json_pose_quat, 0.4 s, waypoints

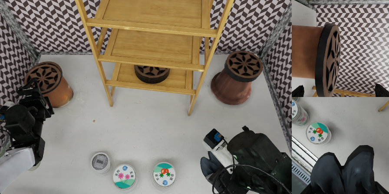R 120 -189 263, 31 28 -91, 67 -75 0, 73. L 404 380 189, 97 18 -16, 16 4 99, 95. Camera 2 -8 830, 51 1 -86, 1 -100 -1
{"right": {"position": [0.120, -0.189, 0.263], "rotation": [0.077, -0.913, -0.348, -0.200], "gripper": 0.073}, "left": {"position": [0.404, 0.380, 0.189], "rotation": [0.416, 0.486, 0.588, 0.495], "gripper": 0.095}}

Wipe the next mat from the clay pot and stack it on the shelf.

{"right": {"gripper": 0.032}, "left": {"position": [0.409, 0.381, 0.194], "rotation": [0.453, 0.452, 0.546, 0.541], "gripper": 0.094}}
